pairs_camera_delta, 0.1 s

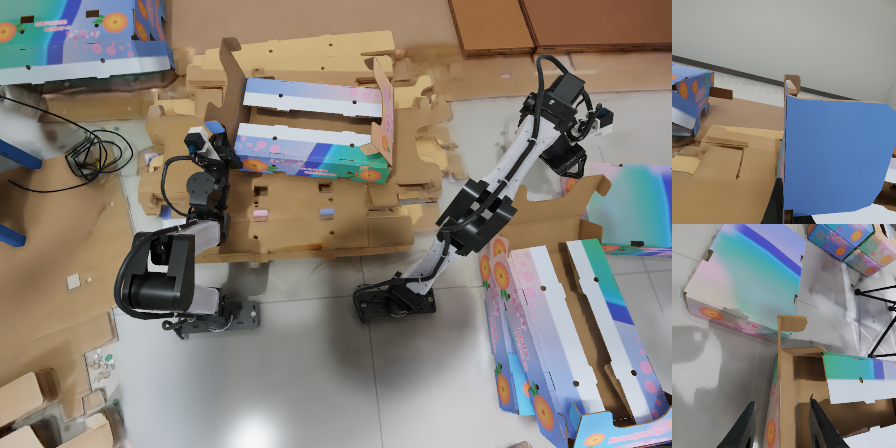R 530 -122 850, 73 45 51, 14 64 -76, 36. L -275 -224 907, 3 -98 22, 97 -2 -23, 3. Camera 1017, 3 -36 -93

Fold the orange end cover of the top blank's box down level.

R: position x=+0 y=+4 z=+7 rotation rx=-1.8 ry=-0.5 rz=+0.1 grip=-1 | L: position x=+0 y=+0 z=+0 rotation rx=+0.1 ry=+0.0 rz=-0.1 grip=-3
